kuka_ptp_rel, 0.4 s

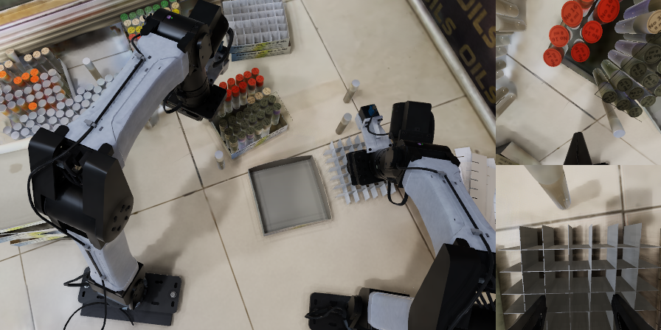R joints -3 88 49 -34 -6 -20, 307 -225 43, 28 10 -95, 32 -95 -1, 63. L joints -17 110 97 -78 1 3, 343 126 129, -2 0 -100, -34 -94 1, 0. Camera 35 -3 810, 30 3 -95, 11 -99 0

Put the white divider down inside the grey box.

R: PTP_REL {A1 -0.15, A2 -1.65, A3 2.36, A4 -4.58, A5 0.10, A6 -0.16}
R: GRIP(53.3)
